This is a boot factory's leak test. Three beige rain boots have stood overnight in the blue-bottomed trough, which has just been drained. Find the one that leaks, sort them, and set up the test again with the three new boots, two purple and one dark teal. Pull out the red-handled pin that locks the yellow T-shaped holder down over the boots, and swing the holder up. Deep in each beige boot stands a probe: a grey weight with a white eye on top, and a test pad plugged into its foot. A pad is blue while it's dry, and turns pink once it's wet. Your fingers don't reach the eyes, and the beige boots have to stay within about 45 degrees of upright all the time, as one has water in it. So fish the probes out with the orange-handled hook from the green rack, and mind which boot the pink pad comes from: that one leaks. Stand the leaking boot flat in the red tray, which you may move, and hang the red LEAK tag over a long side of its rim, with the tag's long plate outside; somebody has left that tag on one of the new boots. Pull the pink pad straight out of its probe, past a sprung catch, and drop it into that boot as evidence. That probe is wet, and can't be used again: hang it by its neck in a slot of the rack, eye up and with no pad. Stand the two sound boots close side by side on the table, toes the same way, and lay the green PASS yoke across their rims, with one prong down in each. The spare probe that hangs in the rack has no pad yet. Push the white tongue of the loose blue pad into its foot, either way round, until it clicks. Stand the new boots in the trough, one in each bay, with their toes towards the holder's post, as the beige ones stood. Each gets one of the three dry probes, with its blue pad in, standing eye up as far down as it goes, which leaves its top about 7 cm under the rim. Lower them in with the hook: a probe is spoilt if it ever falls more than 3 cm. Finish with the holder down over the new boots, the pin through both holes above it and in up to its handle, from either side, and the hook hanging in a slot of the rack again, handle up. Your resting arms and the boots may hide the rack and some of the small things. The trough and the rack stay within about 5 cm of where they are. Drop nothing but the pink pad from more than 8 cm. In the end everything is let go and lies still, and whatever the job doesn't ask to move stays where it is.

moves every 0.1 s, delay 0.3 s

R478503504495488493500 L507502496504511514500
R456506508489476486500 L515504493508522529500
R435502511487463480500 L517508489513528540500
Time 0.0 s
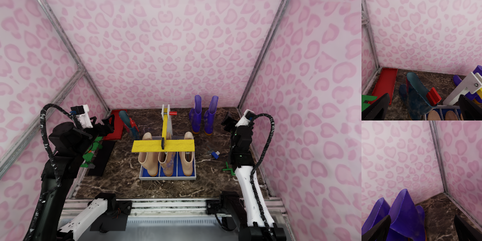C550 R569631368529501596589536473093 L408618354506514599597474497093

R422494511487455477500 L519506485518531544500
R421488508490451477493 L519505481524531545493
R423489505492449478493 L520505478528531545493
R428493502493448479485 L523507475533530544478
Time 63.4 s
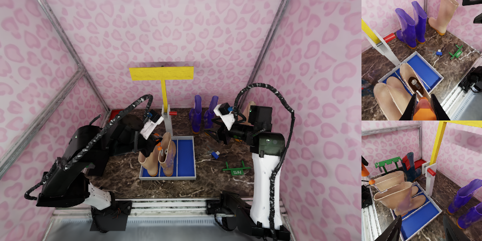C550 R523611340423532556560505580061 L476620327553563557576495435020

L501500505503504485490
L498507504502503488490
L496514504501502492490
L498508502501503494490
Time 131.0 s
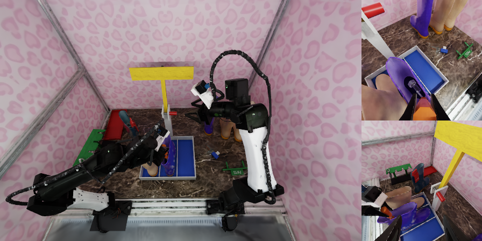C550 R502597349416533542546505589061 L479643328550562561581493441020

L495464513500501506490
L494461517503500503490
L490462512505501499490
L490464503507502497490
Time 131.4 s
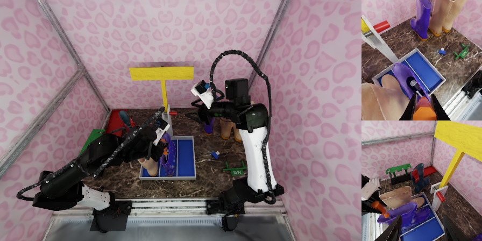C550 R502597349416533542546505589061 L479629328549563561580495441020

L477482491504505500490
L467493483502507502490
L448500474500508503490
L436499468500509503490
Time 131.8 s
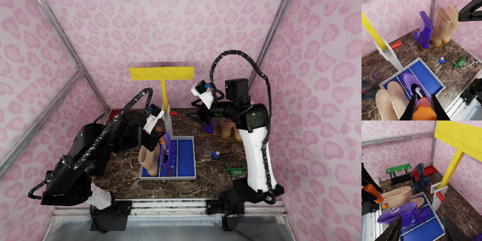C550 R502597349416533542546505589061 L476614331552556565581494441020

L442496473501507501490
L455495480501505500490
L480502491500504502490
L498508498499504504490
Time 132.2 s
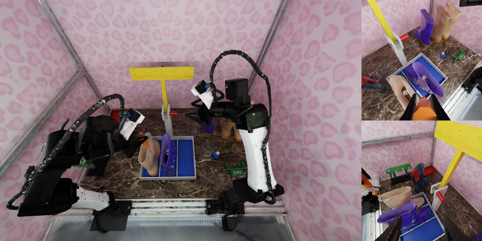C550 R502597349416533542546505589061 L459612323555555563578494437020

L508510501498504505490
L510509503498503504490
L508506503499503503490
L507504502500502502490
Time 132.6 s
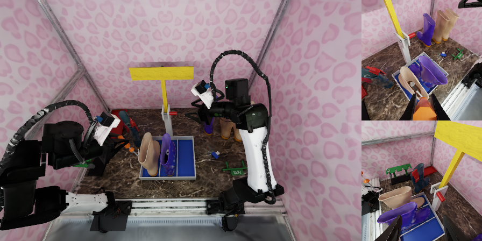C550 R502597349416533542546505589061 L447609318557551564577493436020

L506503502
L505502502
L502499501
L501498500
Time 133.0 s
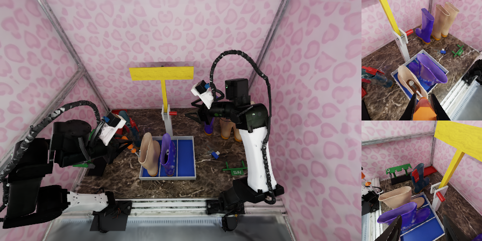C550 R502597349416533542546505589061 L450611319556555562576495435020

L501497500
L501497500
L500498500
hold
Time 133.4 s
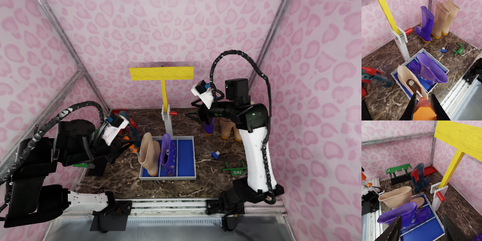C550 R502597349416533542546505589061 L450612319556556561576496435020

hold
hold
hold
L503504504498502500490
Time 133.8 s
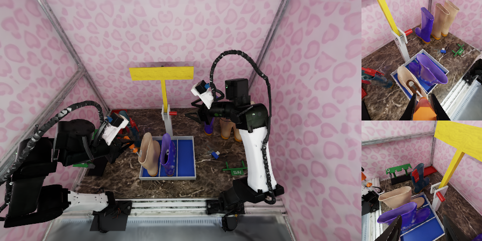C550 R502597349416533542546505589061 L451611320557555561576495435020

L507509508497504501490
L510516515496504502490
L513519518496505503490
L513521519497505501490
L513521519499504499490
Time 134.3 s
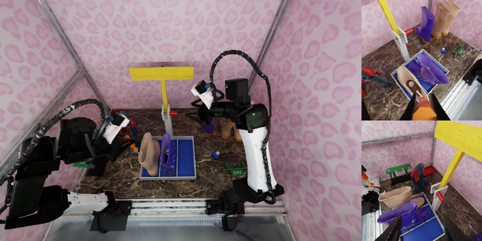C550 R502597349416533542546505589061 L451613322556556561576495435020

L509523516500504496490
L505520513502504494490
L498519509502502494490
L496519506501501496490
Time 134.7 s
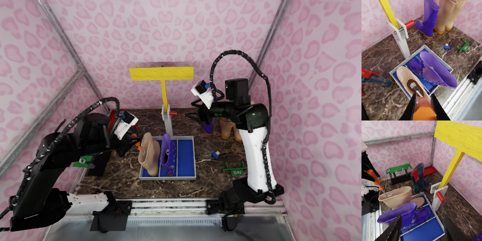C550 R502597349416533542546505589061 L453623329554562557576494435020

L499511504501501497490
L502503502501502498490
L504497501501502498490
L503496500
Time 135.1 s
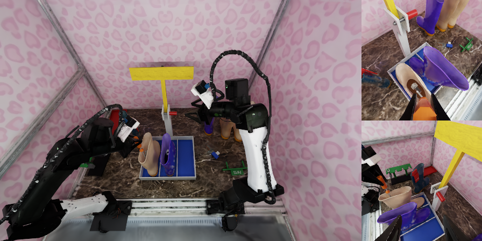C550 R502597349416533542546505589061 L451632331554561557576492436020

L501498500
L501498500
hold
hold
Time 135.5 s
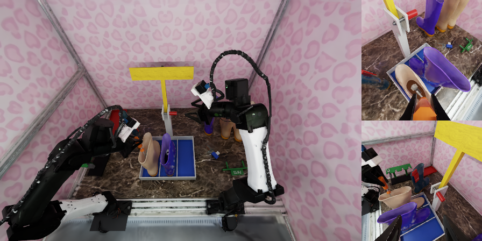C550 R502597349416533542546505589061 L451632332556560557576492435020

hold
hold
hold
L501503502501500499490
